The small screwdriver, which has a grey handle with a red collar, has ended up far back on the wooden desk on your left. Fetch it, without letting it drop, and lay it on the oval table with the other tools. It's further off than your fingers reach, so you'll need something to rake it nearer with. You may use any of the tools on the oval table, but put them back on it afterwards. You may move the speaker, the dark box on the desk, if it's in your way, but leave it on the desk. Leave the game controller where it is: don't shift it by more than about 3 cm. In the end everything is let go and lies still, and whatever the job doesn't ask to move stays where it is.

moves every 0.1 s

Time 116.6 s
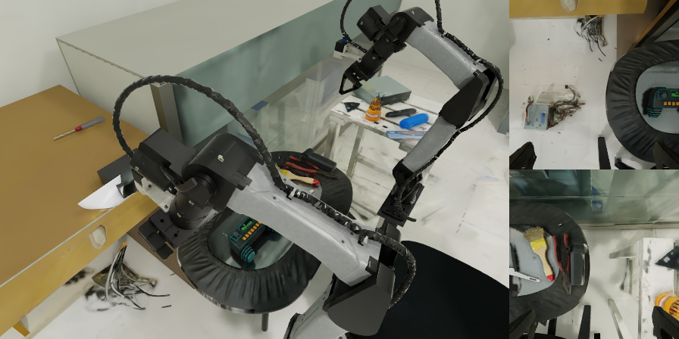C542 R573619482463588531562499578093 L462619343460587529560501580093

R497508498499499499460
R494516496499498498460
R489528493498496496460
R485533490499495496478
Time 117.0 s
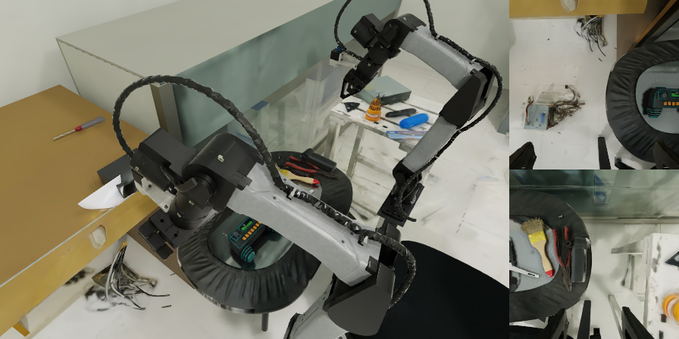C542 R571627480466591526559499580039 L462619343460587529560501580093

R486527492500495498488
R486526493501496498500
R484526494501496499500
R482531492500495498500
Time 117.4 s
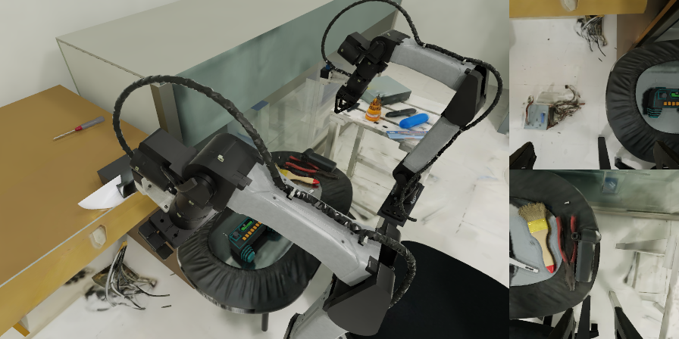C542 R567639476470593520553499584033 L462619343460587529560501580093

R486522495
R485523496500498499500
R483527495500497498500
R482537492498496496500
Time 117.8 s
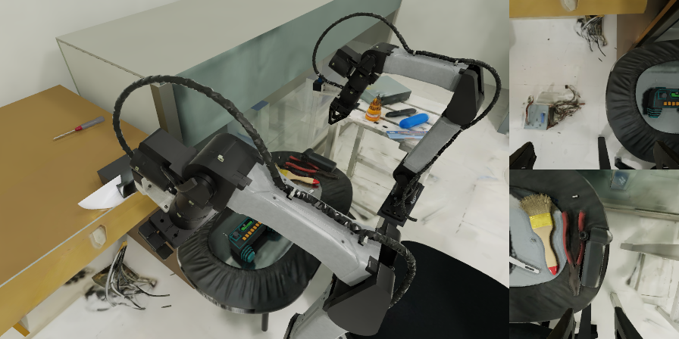C542 R563647473471594517549499587033 L462619343460587529560501580093

R486529495499497497500
R486529496499497497500
R483529495499496497500
R481537492498495496500
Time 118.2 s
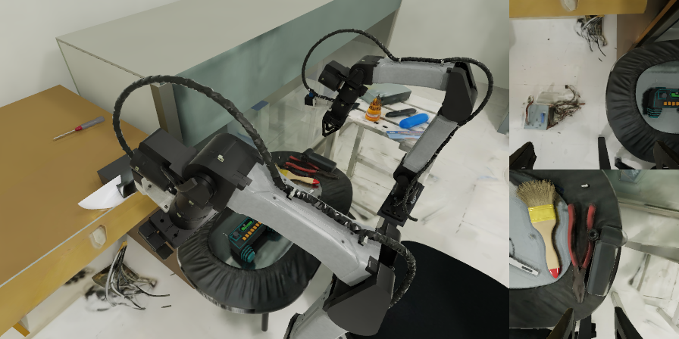C542 R559658471475596513544499590033 L462619343460587529560501580093

R486530494498497496500
R487530494499497497500
R485530494499497497500
R484535491498496496500
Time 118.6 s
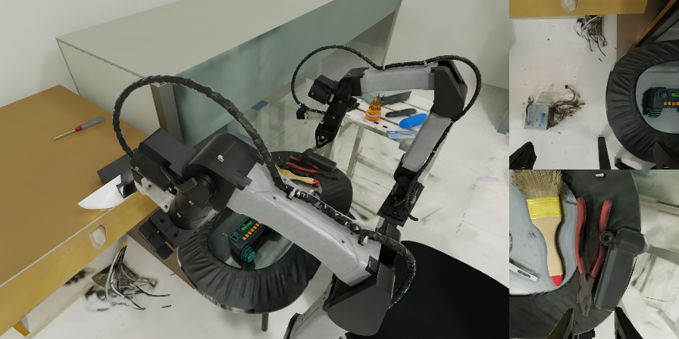C542 R555668468479597510539499592033 L462619343460587529560501580093

R487530493498497496500
R489524495499497497500
R490518496
R492518495499498498500
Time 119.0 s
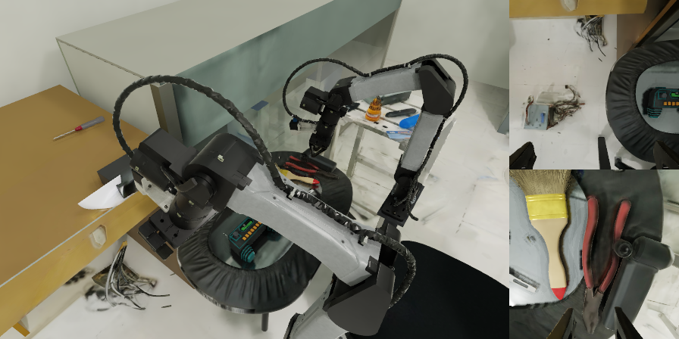C542 R551675466481598508536500593033 L462619343460587529560501580093

R495518495499498497500
R496516495498498497500
R497513495499499497500
R498512495499499498500
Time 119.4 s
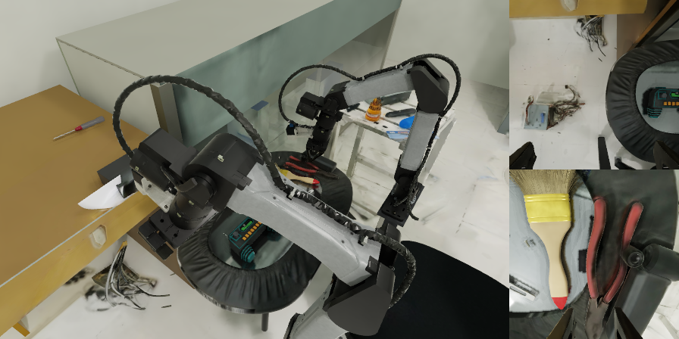C542 R549679466482598507534500594033 L462619343460587529560501580093

R499512495499499498500
R500512495498499497500
R499513495498499497500
R500510495498499497500
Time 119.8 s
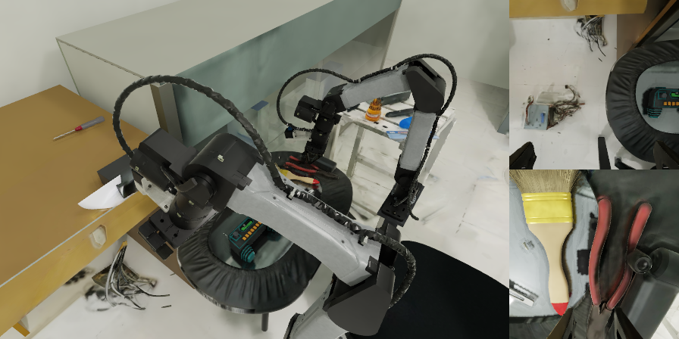C542 R548682465483598506533500594033 L462619343460587529560501580093

R500507496
R501504496
R502504496
R502504497
R502504497
R502504497
R502504497
R502504497
R502503497
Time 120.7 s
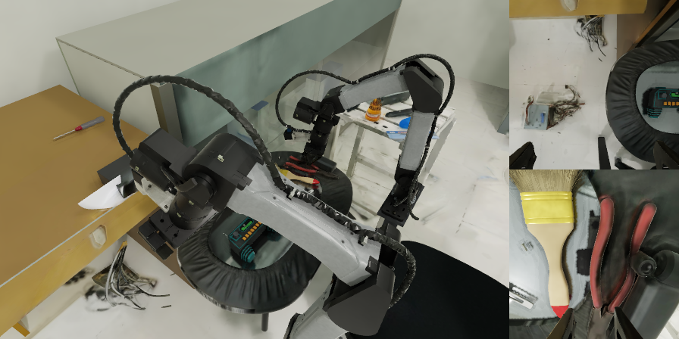C542 R548683465484599506533500594033 L462619343460587529560501580093

R502502497
R502501498
R502500499
R502500499
R502501499
R502500499
R502500499
R502501499
R502500499
R502500499
R502500499
R502500499
R502500499
R502500499
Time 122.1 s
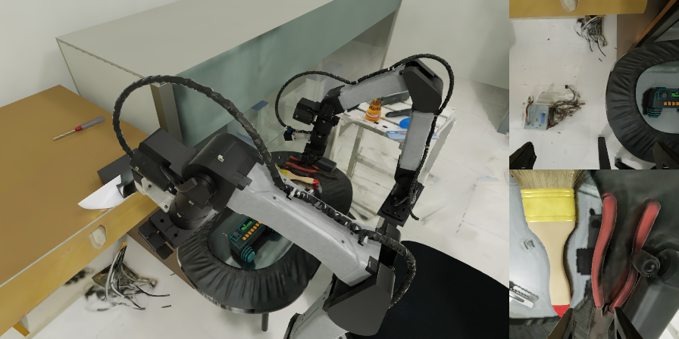C542 R548683464485599505533500594033 L462619343460587529560501580093

hold
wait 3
R499506501
R498513502
R496520503
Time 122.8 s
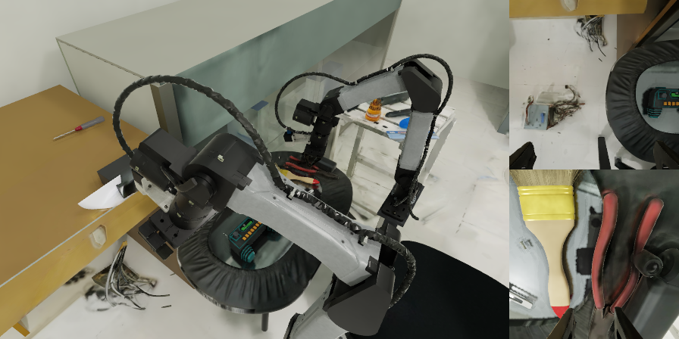C542 R549685464486599505533500594033 L462619343460587529560501580093

R496523503
R494520504
R494512504502501502500
R493509504502501503500
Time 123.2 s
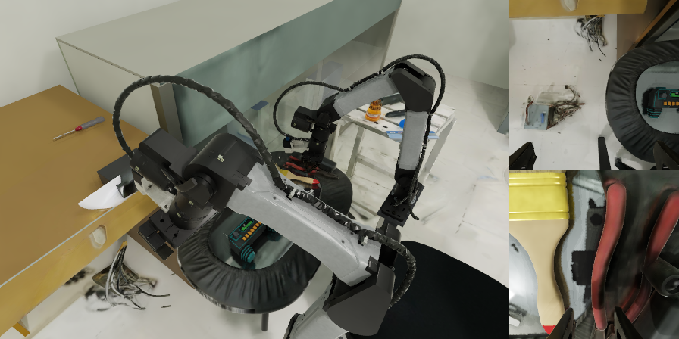C542 R548691464487599504533500594033 L462619343460587529560501580093

R494508504501501503500
R495510503
R496511503
R497509503
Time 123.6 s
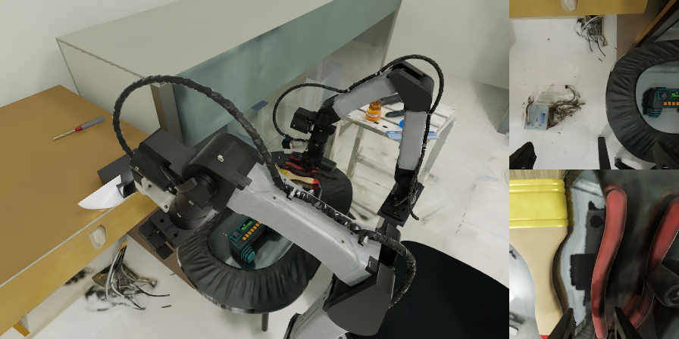C542 R547692465486599505534500594033 L462619343460587529560501580093

R497512503
R497515503
R498515502
R500515501
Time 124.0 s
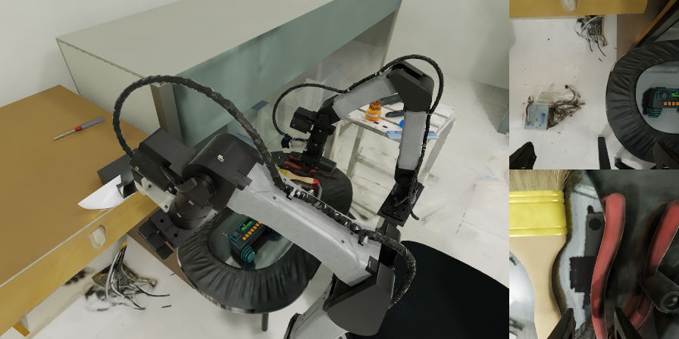C542 R546692466484599506534500594033 L462619343460587529560501580093

R501515500
R502515500
R503515499499500498468
R503515499499500498468
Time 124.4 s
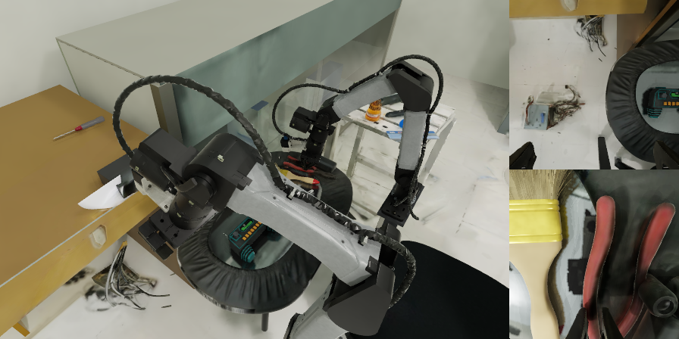C542 R545692467483598508534499594007 L462619343460587529560501580093

R504515496497500498487
R506515497498500497500
R507515497498500496500
R507515497498500496500
R507515497498500496500
R506515497498500496500
R507515497498500496500
R506515497498500496500
R507515497498500496500
R507515497498500496500
R507515497498500496500
R506515497498500496500
R507507497498500496500
R507498497498500496500
R505483499498500496540
R501467501498501496540
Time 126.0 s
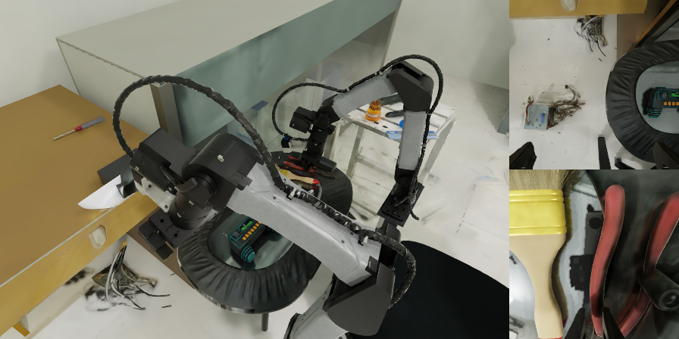C542 R546691466486599505534500594027 L462619343460587529560501580093

R489465511499504497540
R480469519499507497527
R479486522497509494519
R484500520496509492506
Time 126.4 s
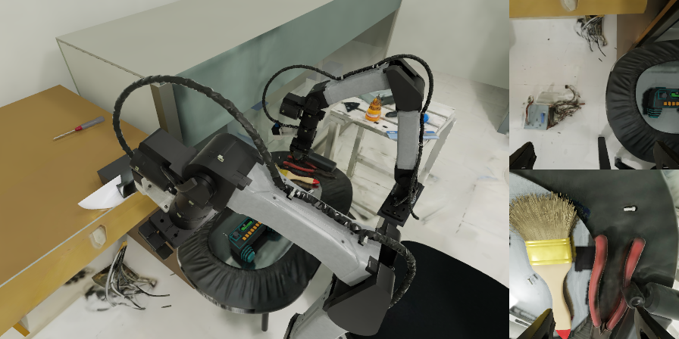C542 R537682471487599505538500592065 L462619343460587529560501580093

R491505517496508492500
R494502515497507494500
R493499514499506496500
R493498513499506497500
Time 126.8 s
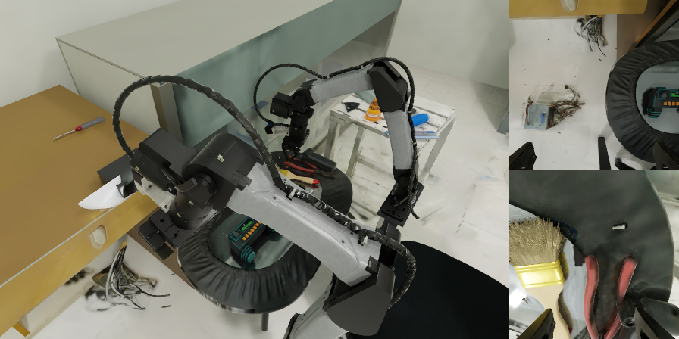C542 R533684474493600503544501590065 L462619343460587529560501580093

R494499512499505497500
R496499512499504498500
R498499510500503498500
R498499509500503498500
